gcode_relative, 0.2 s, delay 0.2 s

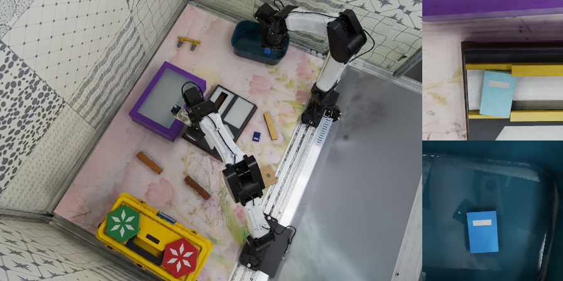R 281 -442 73, 6 -25 -97, -97 -25 0, 39. L 378 49 104, 17 -2 -99, -10 -100 0, 46. Camera 158 376 1189, 14 -28 -95, -89 -45 0

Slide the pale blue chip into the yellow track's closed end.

T1 G91 G1 X0.0 Y0.0 Z0.0 A0.0 B0.0 C0.0 S39.8
T2 G91 G1 X13.0 Y-1.8 Z-18.5 A-0.3 B-1.2 C0.4 S45.5
